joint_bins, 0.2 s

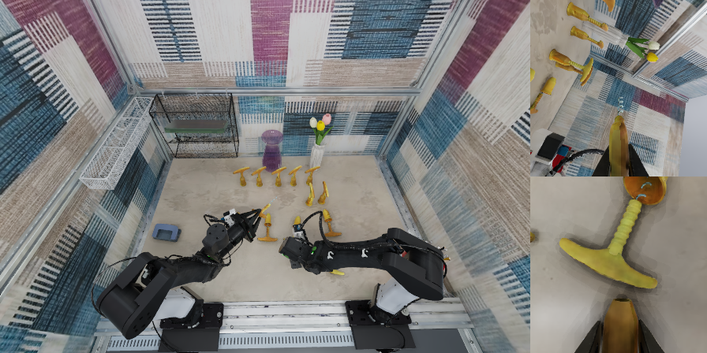R joints 62 94 42 -20 23 50, 200 -69 14, 46 5 -89, 14 -99 2, 29. L joints -33 75 13 63 11 -114, 284 82 192, 71 -70 -2, 31 29 90, 12. Camera -113 60 883, 63 0 -78, -1 -100 -1

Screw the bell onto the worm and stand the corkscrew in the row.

128 129 129 126 129 129 0 128 128 128 128 128 128 0
